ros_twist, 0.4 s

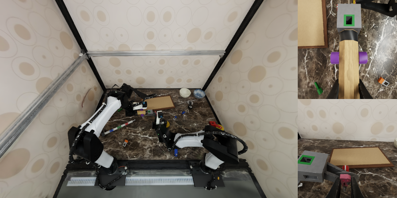R 309 0 156, 97 14 -17, 14 -99 -4, 15. L 313 155 197, 14 -33 -93, -99 -12 -10, 28. Camera -55 64 799, 63 -1 -77, -1 -100 0

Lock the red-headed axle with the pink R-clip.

right_twist: {linear: {x: -0.001, y: -0.008, z: 0.009}, angular: {x: -0.02, y: 0.00, z: -0.02}}
right_gripper: {position: 0.007}
left_twist: {linear: {x: 0.000, y: -0.001, z: 0.000}, angular: {x: 0.00, y: 0.00, z: 0.00}}
left_gripper: {position: 0.000}
